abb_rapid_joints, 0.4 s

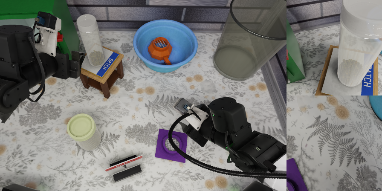R joints 31 54 30 -19 0 -26, 246 -150 131, 62 39 -68, 73 -60 32, 51. L joints -15 70 61 -21 0 0, 379 203 271, 83 -22 -51, -26 -97 0, 89. Camera -3 -2 709, 49 -2 -87, 0 -100 2
T_ROB_R: MoveAbsJ [31.4,53.6,29.9,-18.8,-0.4,-26.4], vmax, fine, tool0;
T_ROB_R: g_MoveTo 50.8;
T_ROB_L: MoveAbsJ [-15.2,69.9,60.9,-21.2,0.5,-0.4], vmax, fine, tool0;
T_ROB_L: g_MoveTo 89.1;

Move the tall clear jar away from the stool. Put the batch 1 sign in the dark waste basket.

T_ROB_R: MoveAbsJ [38.9,57.9,39.1,-31.8,-3.0,-30.6], vmax, fine, tool0;
T_ROB_R: g_MoveTo 49.7;
T_ROB_L: MoveAbsJ [-18.2,73.6,72.7,-30.4,2.6,0.8], vmax, fine, tool0;
T_ROB_L: g_MoveTo 87.6;
